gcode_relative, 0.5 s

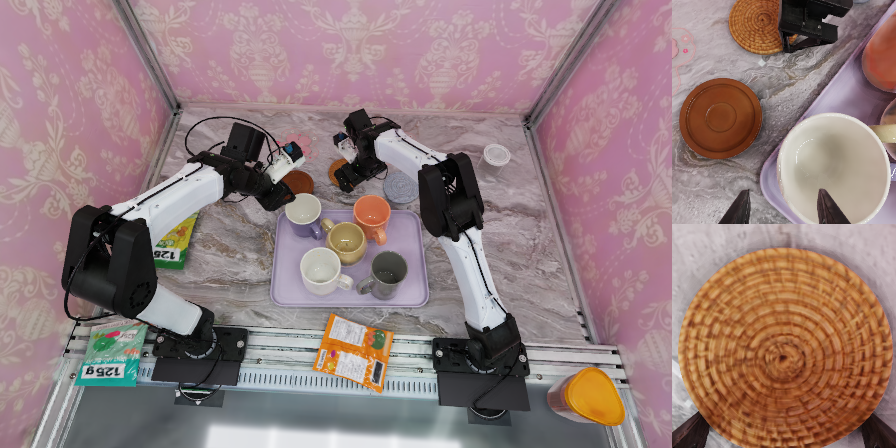R 465 -25 14, 22 19 -96, 64 -77 0, 90. L 331 146 133, 37 -43 -82, -75 -66 0, 41. Camera -151 -1 841, 49 3 -87, 5 -100 0

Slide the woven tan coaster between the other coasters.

T1 G91 G1 X10.4 Y3.2 Z0.0 A1.1 B-1.4 C-7.8 S89.3
T2 G91 G1 X0.7 Y-0.4 Z1.1 A-0.3 B-0.2 C0.0 S39.7
